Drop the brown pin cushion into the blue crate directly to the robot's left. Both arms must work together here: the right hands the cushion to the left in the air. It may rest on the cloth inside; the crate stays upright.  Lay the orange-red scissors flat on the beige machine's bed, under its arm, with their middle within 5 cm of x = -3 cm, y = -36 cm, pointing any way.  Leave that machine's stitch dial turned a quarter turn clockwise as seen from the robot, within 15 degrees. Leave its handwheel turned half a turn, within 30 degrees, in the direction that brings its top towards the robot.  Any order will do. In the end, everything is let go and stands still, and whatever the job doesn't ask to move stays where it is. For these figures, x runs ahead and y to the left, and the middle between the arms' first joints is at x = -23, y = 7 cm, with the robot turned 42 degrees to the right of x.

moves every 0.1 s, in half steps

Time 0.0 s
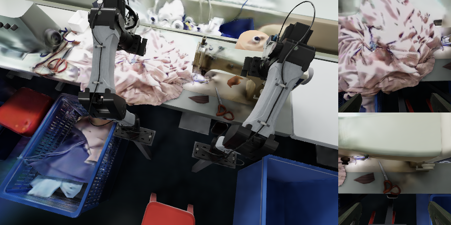C565 R588633356513588547596500473092 L466634390515589544595499470092

R498516498504502500500
R496532496508504497500
R489560487513506495500
R482574480519510494500
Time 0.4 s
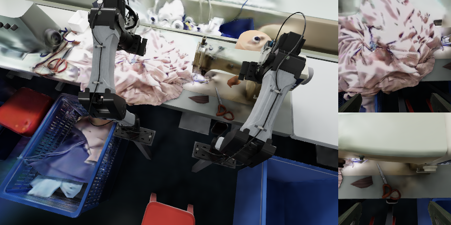C565 R588640357516584551596499471092 L466634390515589544595499470092

R476588479523510493500
R474598485527512493500
R478608498529514493492
R483612506529516491492
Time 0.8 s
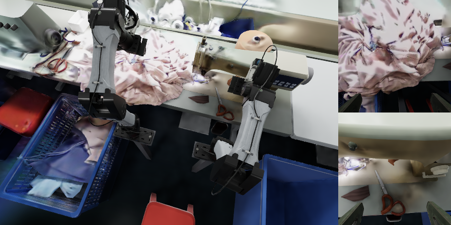C565 R585656357524571566594498467087 L466634390515589544595499470092

R488606515529518491489
R494600519529518491493
R500588522527518491492
R502582522523518493495
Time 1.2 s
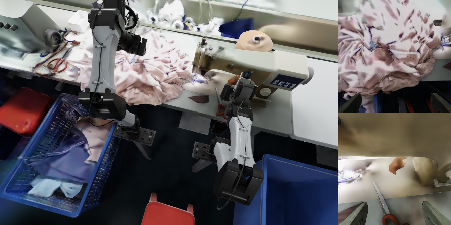C565 R583671363533554578592499462075 L466634390515589544595499470092

R505570524519516494494
R507570523515516494500
R507564523511514495500
R507560523510512495500
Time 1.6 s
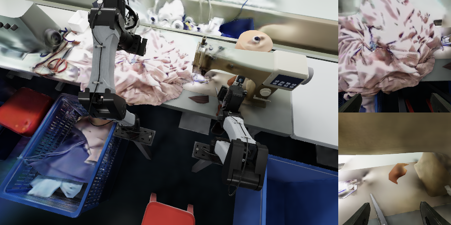C565 R584680370540541582590500456070 L466634390515589544595499470092

R507554523509510493500
R507550523507510493500
R505550524505508493500
R505548524505508493500
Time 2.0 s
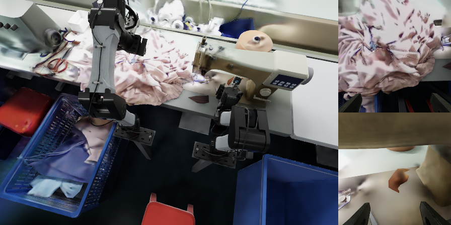C565 R586685377545530584588501453070 L466634390515589544595499470092

R504544522505506493500
R504542520503506494500
R502534518504504496500
R500526522503504494500
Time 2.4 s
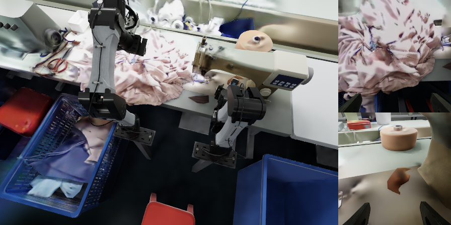C565 R587692380548526584587500450070 L466634390515589544595499470092

R501512524505502493500
R501504526508502495500
R500498518506502495500
R497496512
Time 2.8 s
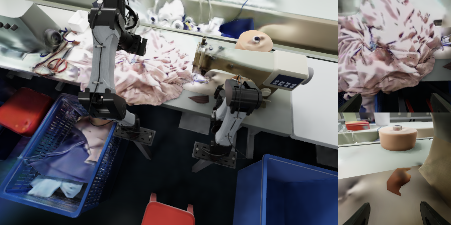C565 R588694382550524583586500449070 L466634390515589544595499470092

R495492511
R495490511
R495492511
R495490513
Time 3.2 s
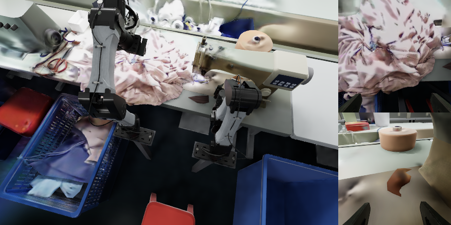C565 R587694382550523583586500449070 L466634390515589544595499470092

R497494508
R498496504
hold
hold
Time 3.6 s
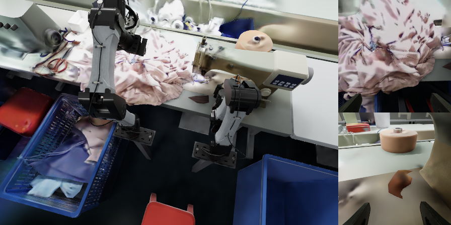C565 R587693383550522584586499449070 L466634390515589544595499470092

R504510504496500502500
R509520505491500507500
R517538508483502512512
R523544510480504516512
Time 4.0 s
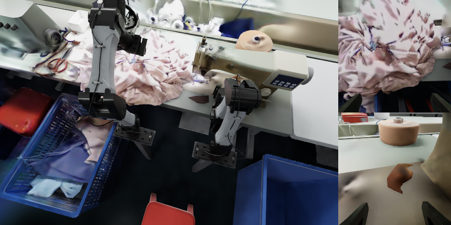C565 R588699383550532581586496448079 L466634390515589544595499470092

R528534517486506516511
R529526523492504515505
R528516531497502512500
R528520533495502513500
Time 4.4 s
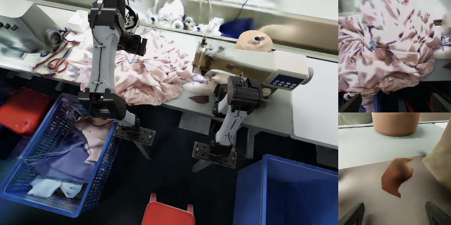C565 R592704388550540577584496447086 L466634390515589544595499470092

R526518531497500510500
R526510531499500508500
R525510529501500506500
R526508531
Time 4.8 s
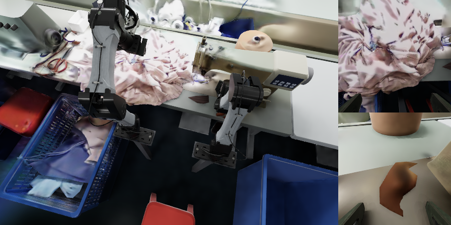C565 R595705393550542576584497446086 L466634390515589544595499470092

R525510529
R525508529
R525508525
R525508523
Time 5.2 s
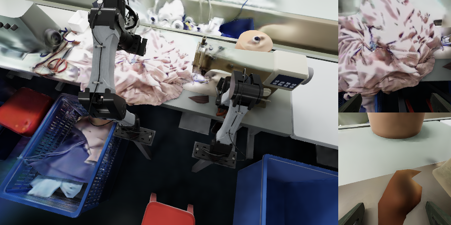C565 R598706399550541576584498446086 L466634390515589544595499470092

R522510518
R520510516
R515508510
R515508506
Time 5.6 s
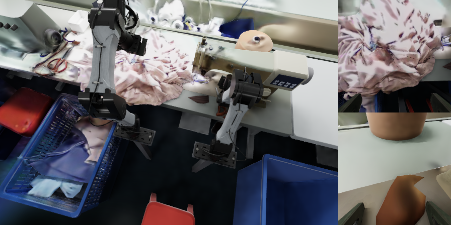C565 R600706402549542576584499446086 L466634390515589544595499470092

R512508503
R510514499
R510514497
R510514497
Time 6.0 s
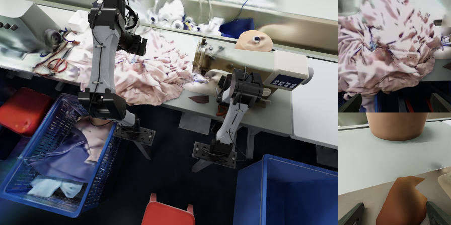C565 R600707403549541577584499446086 L466634390515589544595499470092

R510516495
R509514493
R509514493
R509514493
R509514493
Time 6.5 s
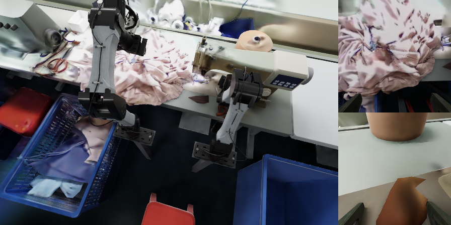C565 R601707403549541577585499447086 L466634390515589544595499470092

R507514493
R507514493
R505512493
R503512492
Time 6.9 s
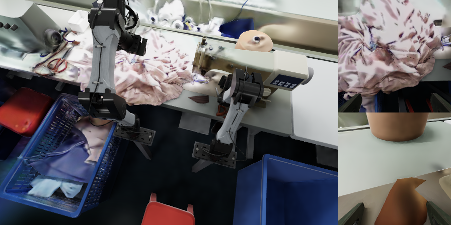C565 R601707403548541578585500447086 L466634390515589544595499470092

R501512492
R501512492
R501512492
R501512492
R501510494
R501510494
R501510494
R501510494
R501510494
R501510494
R499510494
R499508494
R499510494
R499508494
R499508494
R499508494
R499508494496500502460
R499508494496500502460
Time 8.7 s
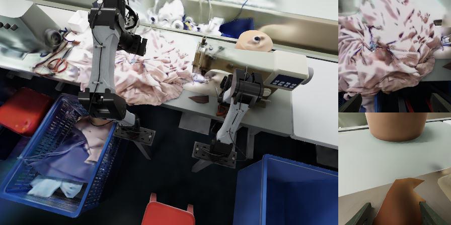C565 R602707403549541577585500447057 L466634390515589544595499470092

R498508496498500502460
R494506497498500500460
R494506497498498500462
R494506497498500500462
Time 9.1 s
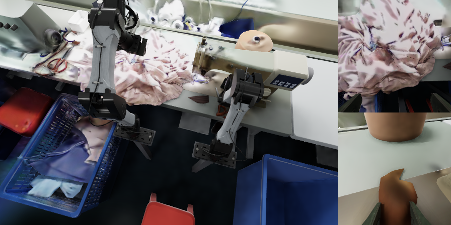C565 R602707403549541577585500447039 L466634390515589544595499470092

R494506497498500500462
R496506496
R496506496
R496506496
R496506496
R496506496
R496506496
R496506496
R496506496
R496506496
R496506496
R498506496
R498506496
R498506496
R497502492 L508504497498500496500
R495498489 L515510494493500491500
R487494477 L529518489488500483500
R481488470 L540526484483500476500
